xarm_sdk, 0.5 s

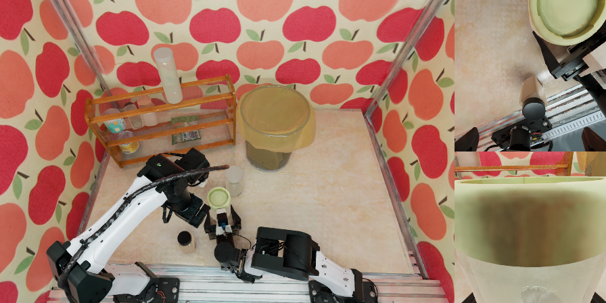R 246 82 56, 98 19 -3, 19 -98 0, 77. L 180 171 203, 3 -2 -100, -51 -86 0, 95. Camera -97 33 919, 57 3 -82, 2 -100 -2
right.set_servo_cartesian([245.9, 82.4, 56.2, -172.1, -88.3, 3.4])
right.set_gripper_position(685)
left.set_servo_cartesian([180.2, 170.9, 203.1, 179.8, -2.2, -30.5])
left.set_gripper_position(839)

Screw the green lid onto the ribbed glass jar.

right.set_servo_cartesian([246.4, 84.8, 75.5, -86.8, -84.7, -82.3])
right.set_gripper_position(536)
left.set_servo_cartesian([166.9, 180.5, 202.9, 179.4, -3.1, -30.0])
left.set_gripper_position(850)
